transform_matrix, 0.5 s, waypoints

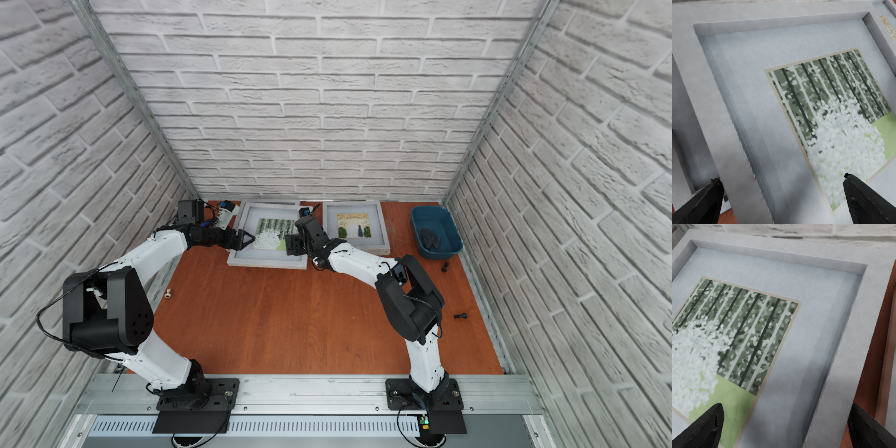R 436 63 126, 64 45 -62, 38 -89 -25, 87. L 439 259 138, 53 -47 -71, -44 -87 24, 83. Camera -45 -57 802, 63 -1 -78, 0 -100 1
right matrix: 0.660 0.385 0.645 0.436 0.079 -0.889 0.450 0.063 0.747 -0.247 -0.617 0.126; gripper: 0.087
left matrix: 0.726 -0.436 0.531 0.439 -0.178 -0.866 -0.468 0.259 0.664 0.245 -0.706 0.138; gripper: 0.083

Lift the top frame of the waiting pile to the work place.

right matrix: 0.592 0.430 0.681 0.378 0.016 -0.852 0.523 0.041 0.805 -0.299 -0.512 0.167; gripper: 0.086
left matrix: 0.678 -0.462 0.572 0.390 -0.156 -0.850 -0.503 0.216 0.719 0.252 -0.648 0.150; gripper: 0.082
